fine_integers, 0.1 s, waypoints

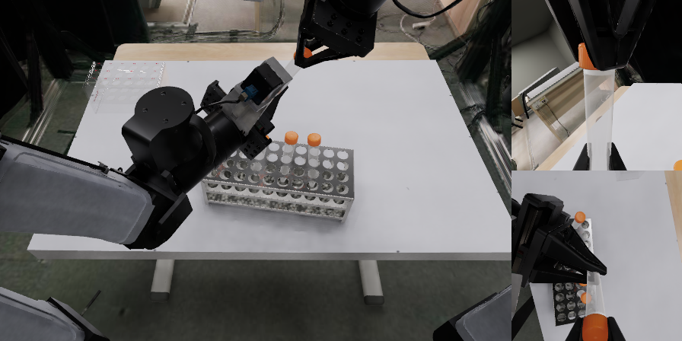R 306 -44 288, 27 36 -89, 96 -21 20, 20. L 327 -13 215, 74 -67 5, -57 -67 -47, 14. Camera -56 14 549, 59 0 -81, 0 -100 0
30582,-4398,28824,-22691,-18983,-6802,1993,32673,-1304,21522,16853,-11712,21389,1405

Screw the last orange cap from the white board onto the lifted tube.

30228,-4094,28826,-25158,-13726,-6126,940,32496,-1427,22003,16428,-11734,21514,0
